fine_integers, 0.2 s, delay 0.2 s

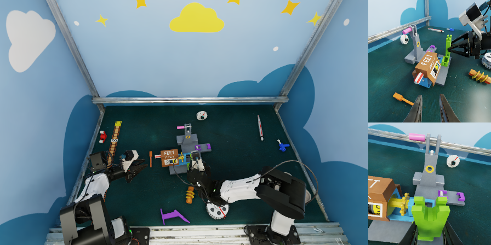R 301 5 100, 92 14 -35, 19 -98 11, 33. L 270 239 145, 48 -83 -28, -87 -50 -1, 23. Camera -112 78 906, 63 -3 -78, -2 -100 2
30100,463,9975,-25461,-3441,-17745,3344,26955,23947,14459,18388,-10774,13833,2323

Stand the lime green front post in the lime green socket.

30144,1483,10515,-24093,-1396,-18630,0,26971,23951,14447,18371,-10772,13825,2318
